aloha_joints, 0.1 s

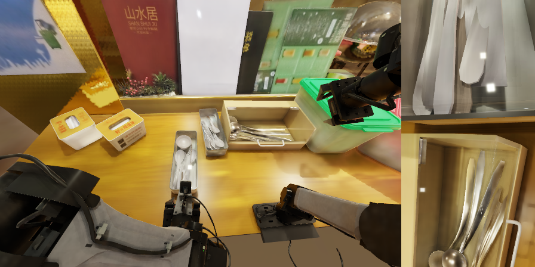R joints -26 61 80 -75 0 63, 220 -414 286, 51 -23 -83, -86 -8 -50, 70. L joints -104 112 59 -56 -47 -106, 61 33 28, 77 3 -64, -7 -99 -13, 57. Camera -76 -3 543, 65 -7 -76, -8 -100 3
[-1.823, 1.954, 1.032, -0.976, -0.819, -1.844, 0.62, -0.461, 1.065, 1.400, -1.302, 0.002, 1.101, 0.76]

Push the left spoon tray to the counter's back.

[-1.704, 1.923, 0.972, -0.867, -0.963, -1.735, 0.62, -0.461, 1.065, 1.400, -1.302, 0.002, 1.101, 0.76]
